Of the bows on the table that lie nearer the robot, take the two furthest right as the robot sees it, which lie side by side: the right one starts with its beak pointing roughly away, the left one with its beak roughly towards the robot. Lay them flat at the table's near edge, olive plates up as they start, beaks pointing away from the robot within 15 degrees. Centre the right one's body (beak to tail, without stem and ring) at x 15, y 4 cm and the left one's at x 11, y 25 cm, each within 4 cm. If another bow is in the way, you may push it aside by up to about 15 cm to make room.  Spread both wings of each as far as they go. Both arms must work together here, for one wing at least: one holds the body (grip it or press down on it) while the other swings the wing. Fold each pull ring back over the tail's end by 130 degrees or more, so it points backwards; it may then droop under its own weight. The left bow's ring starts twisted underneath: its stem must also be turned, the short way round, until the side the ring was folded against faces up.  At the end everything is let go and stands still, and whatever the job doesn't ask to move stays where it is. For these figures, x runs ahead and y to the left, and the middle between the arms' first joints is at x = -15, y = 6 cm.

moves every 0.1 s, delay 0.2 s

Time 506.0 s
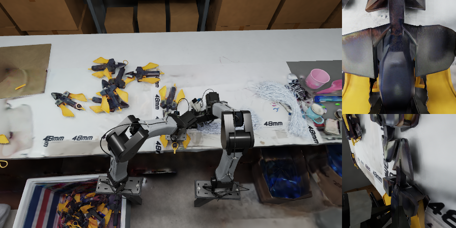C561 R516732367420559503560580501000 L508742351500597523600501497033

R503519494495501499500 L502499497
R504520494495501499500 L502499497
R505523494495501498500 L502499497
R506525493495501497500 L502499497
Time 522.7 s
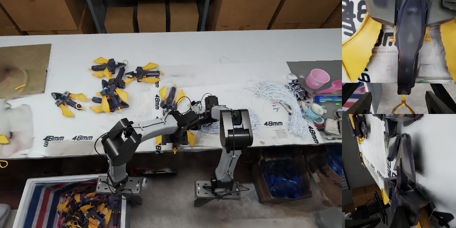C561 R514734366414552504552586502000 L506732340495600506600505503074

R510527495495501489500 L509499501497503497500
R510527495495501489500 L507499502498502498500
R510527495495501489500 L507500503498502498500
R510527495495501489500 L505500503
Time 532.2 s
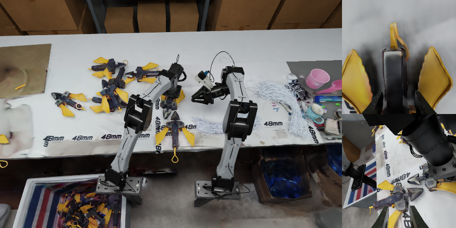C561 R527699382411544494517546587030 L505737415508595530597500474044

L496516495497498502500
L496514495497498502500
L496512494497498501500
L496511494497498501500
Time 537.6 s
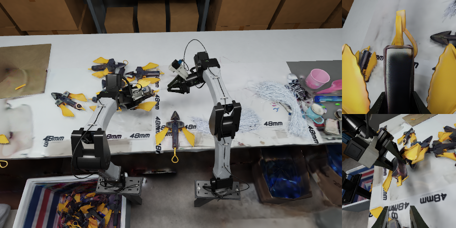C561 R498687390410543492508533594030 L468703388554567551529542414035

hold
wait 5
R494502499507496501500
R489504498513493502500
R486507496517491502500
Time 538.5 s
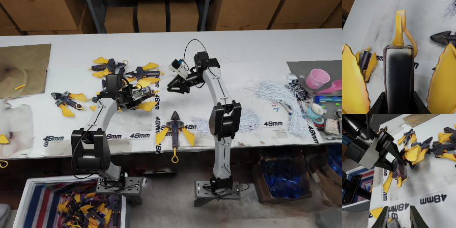C561 R497687390410543492508533594030 L468703388555566551529542414035

R486510493518490501500
R487509492518490501500
R487505492520489501500
R488504492516492500500
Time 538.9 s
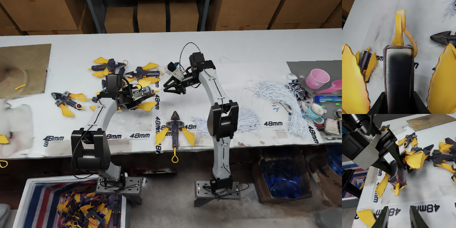C561 R492690391410542492498515599030 L468703388555566551529542414035

R490504493511495500500
R492505493506498499500
R497500493503499498500
R498497493
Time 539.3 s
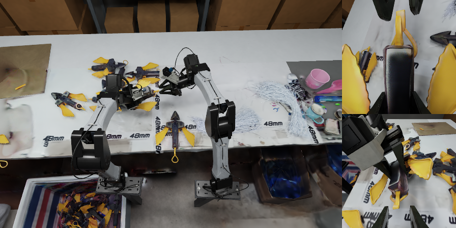C561 R487693390409541490490500599030 L468703388555566551529542414035

R498497494502501498500
R497498495502501498500
R496499493500501497500
R497499494500502497500
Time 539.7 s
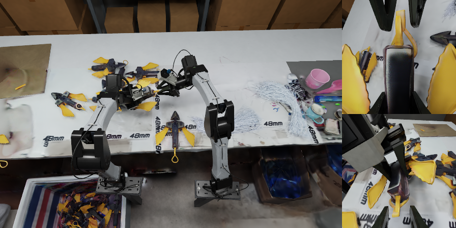C561 R485694390409541490488498599030 L468703388555566551529542414035

R499498495500502497500
R502498495499502497500
R504496495500502497500
R504496496500502497500
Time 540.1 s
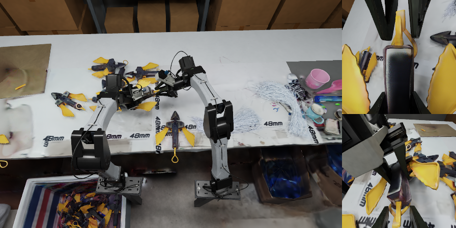C561 R482695389409541490488498599030 L468703388555566551529542414035

R504496496500502497500
R504496496
R504496496
R502497497
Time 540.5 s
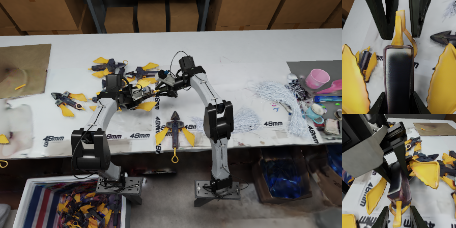C561 R483694389410542490488498599030 L468703388554566551529542414035

R501500498
R501502499
R500502499
hold
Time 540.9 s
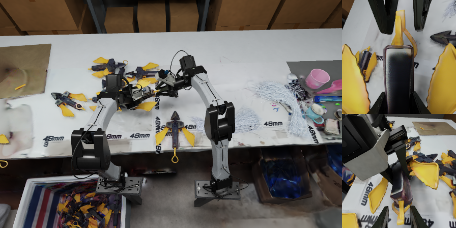C561 R483693388410543492490498599030 L468703388554566551529542414035

R500501500500499501470
R500500500500499501470
R499500499500499501488
R499500500501499501492 L501498501
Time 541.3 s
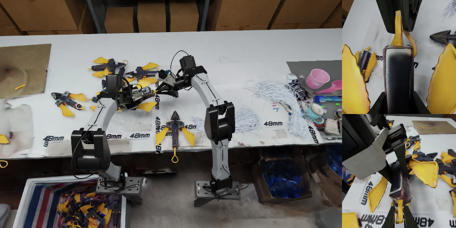C561 R484693389411544492490498599011 L468703388554567551528542414035

R499500499500499501492 L501498501
R499500499500499501492 L501498501
L501498501
L501498501
L501498501
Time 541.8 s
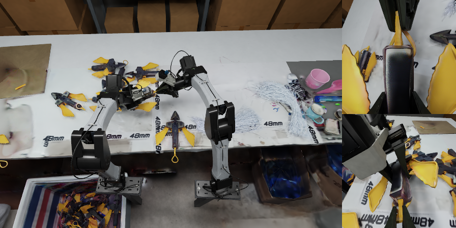C561 R484693389411544492490498599009 L468703388554567551528542414035

L501498501
L501498501
L500498501
L501498501
L501498501
L500498501
L500498501
L501498501
hold
L500498501
hold
L500498501
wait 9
R499500500481509498493
R499501499462518495493
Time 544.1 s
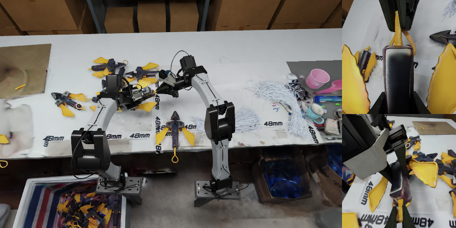C561 R484693389410543492490497599009 L468703388554567551529542414035

R499501499446525493493
R499501499438529493493
R499501500435531492493
R500501499433531492493
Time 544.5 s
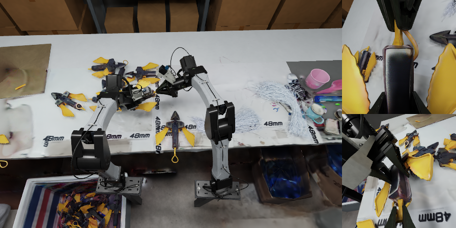C561 R484693388410543492505530595009 L468703388554567551529542414035

R500502499432532491493
R499502499432532491493
R499502499431532491493
R499503499431532491493
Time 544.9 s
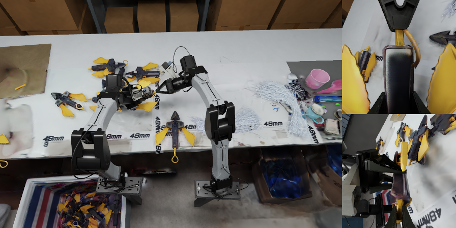C561 R484693389410542492532579553008 L468703388555567551529542414035

R499503499432532491493
R499503499432532491493
R499503499432532491493
R499503498432532490493
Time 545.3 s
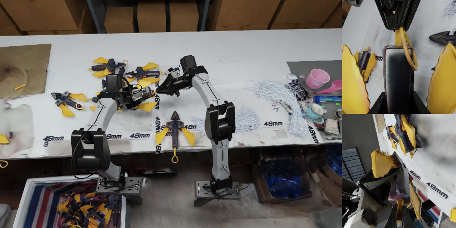C561 R484693389410542492543589482008 L468703388555567551529542414035

R499503498431532490493
R499503498432532490493
R499503499451523493493
R499503498470514495493
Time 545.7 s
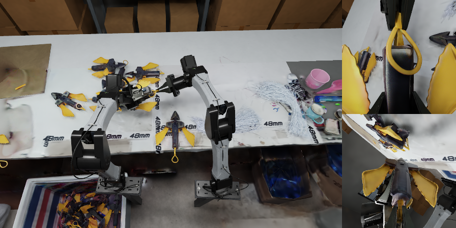C561 R484693389409542492531553421008 L468703388555566551529542414035

R499503498484507497493
R499503498492503497493
R499503498496502498493
R498503499498501498493
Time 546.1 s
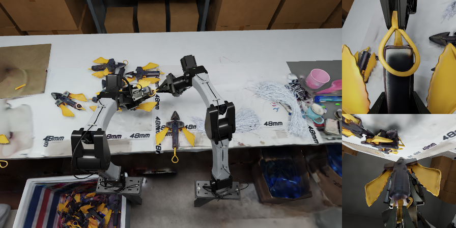C561 R484693389409542492519525405008 L468703388555566551529541414035

R498503498
R499503498
R499502499
R500500500
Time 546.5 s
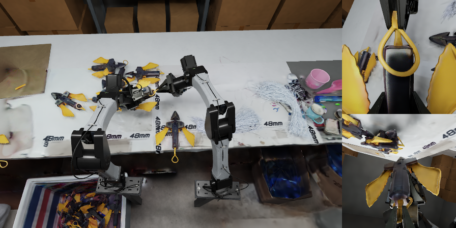C561 R484693389409542492519523404008 L468703388555566550529541414035

hold
L498500501
R499501501500500498523 L498501502
R499501501500500498523 L497501502
R499501503502501498516 L497501501
R502503507504502497500 L498505498
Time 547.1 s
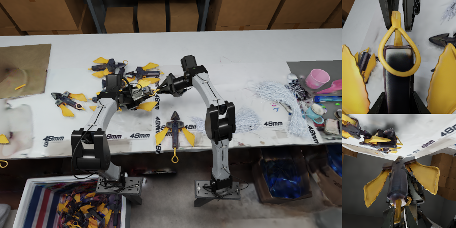C561 R484692387409541490519520404021 L468702388556565551530541414035

R503504508503502497500 L498506498
R504504508503503496500 L499505498
R504504507503503496500 L499505498
R518497508502502497500 L500504497
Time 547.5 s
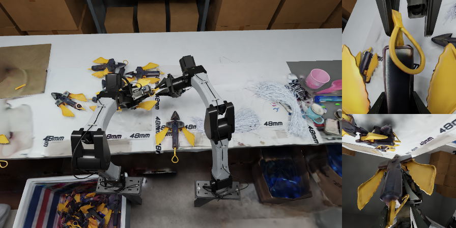C561 R483692387409540489520520404030 L468702389555566552530542415035

R531489507 L500504497
R538488506508498499500 L501504497
R542492505516495500500 L499504498
R535504499527488499500 L499504498
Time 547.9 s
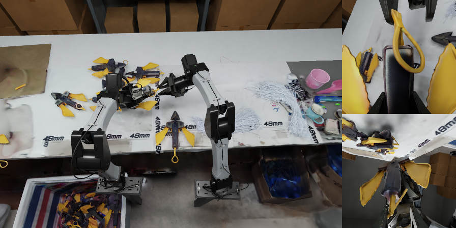C561 R487690387411544489520517403030 L468702389555566552529543415035

R529513494535482497500 L500504498
R527520489540478496500 L494509485493507506490
R529523484541477495500 L488514472488514512490
R532519481543477494500 L484510471490520516490
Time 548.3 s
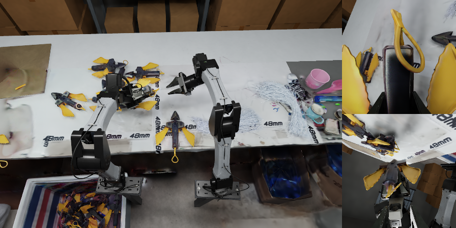C561 R498691387413548490530537412030 L468703387554568550528541413035

R532511480545477494500 L479505479494523518490
R531508481547477495500 L477509478494525519490
R531510481545477494500 L477512477493526520490
R532514480543477493500 L476514477492526520490
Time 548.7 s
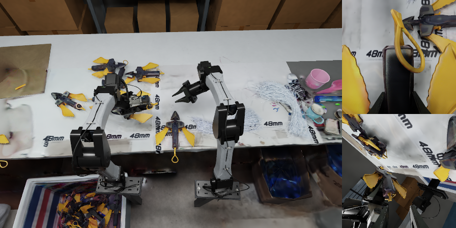C561 R506700382418557492550563440030 L464708373550583524505525403035

R532516481542476493500 L475514476491525520490
R523509485530483495500 L476518477490525520490
R514503490519489497500 L477520479489526520490
R507498493510494498500 L481535486493519515490
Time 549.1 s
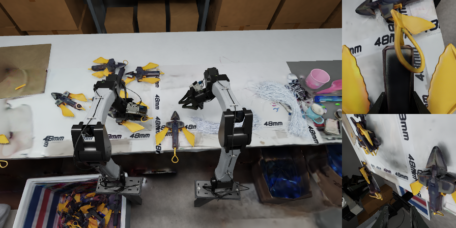C561 R514705377423564499563576482030 L458712362536593501477510403035

R505497494506497499500 L487548491496513510490
R505496494504499499500 L492561490496507505490
R504496494 L496567488494504503490
R504495496 L499557489494502502490
